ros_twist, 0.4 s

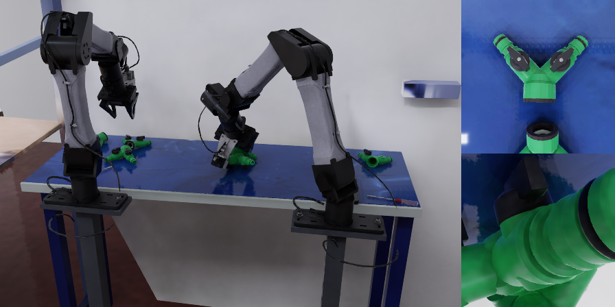R 331 -27 62, 67 -6 -74, 32 92 22, 67. L 341 336 134, 39 1 -92, 0 -100 -1, 54. Camera -1010 -241 610, 91 16 -39, 18 -98 0

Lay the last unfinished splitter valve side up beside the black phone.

right_twist: {linear: {x: 0.000, y: 0.002, z: 0.000}, angular: {x: 0.01, y: 0.00, z: 0.00}}
right_gripper: {position: 0.068}
left_twist: {linear: {x: -0.001, y: 0.001, z: 0.002}, angular: {x: 0.00, y: 0.00, z: 0.00}}
left_gripper: {position: 0.054}
